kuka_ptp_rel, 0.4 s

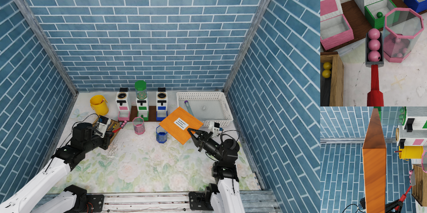R joints -10 35 15 22 -55 90, 249 -205 244, 71 71 1, 2 0 -100, 6. L joints -19 54 36 -18 9 4, 283 184 163, 70 -40 -59, -47 -88 4, 14. Camera -120 -62 867, 64 -1 -77, -1 -100 0

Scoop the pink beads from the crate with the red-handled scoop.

R: GRIP(0.0)
L: PTP_REL {A1 -8.07, A2 3.86, A3 4.34, A4 -2.98, A5 -3.11, A6 -2.56}
L: GRIP(0.0)
